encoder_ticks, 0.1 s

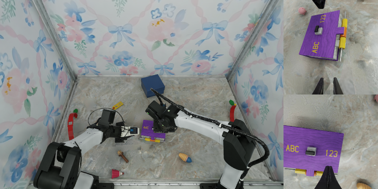R joints 50 105 82 -56 12 49, 275 -32 94, 27 1 -96, -1 -100 -2, 0. L joints -15 79 35 -13 39 71, 260 123 68, 23 -72 -66, -95 0 -33, 17. Camera -119 70 881, 62 0 -78, 0 -100 0
2615,3241,2982,1413,2183,2610,0,1874,2950,2442,1903,2493,2860,17

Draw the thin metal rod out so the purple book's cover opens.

2618,3245,2993,1390,2179,2613,0,1853,2973,2468,1855,2511,2902,16
